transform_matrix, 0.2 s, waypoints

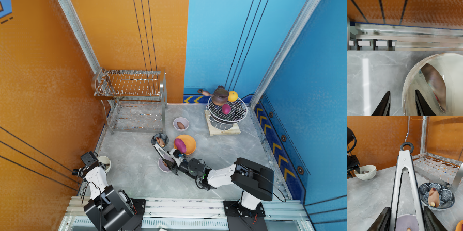R 217 96 154, 55 83 -10, 83 -55 -1, 45. L 142 488 52, 15 41 -90, 99 0 17, 34. Camera -115 45 912, 63 2 -77, 2 -100 -1
right matrix: 0.062 0.832 0.551 0.217 0.083 -0.554 0.828 0.096 0.995 -0.005 -0.104 0.154; gripper: 0.045
left matrix: -0.072 0.985 0.154 0.142 0.911 0.002 0.412 0.488 0.406 0.170 -0.898 0.052; gripper: 0.034

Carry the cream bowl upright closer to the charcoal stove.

right matrix: 0.046 0.824 0.565 0.220 0.047 -0.567 0.823 0.095 0.998 -0.011 -0.065 0.157; gripper: 0.044
left matrix: -0.072 0.984 0.164 0.144 0.911 -0.002 0.412 0.490 0.406 0.179 -0.896 0.050; gripper: 0.035
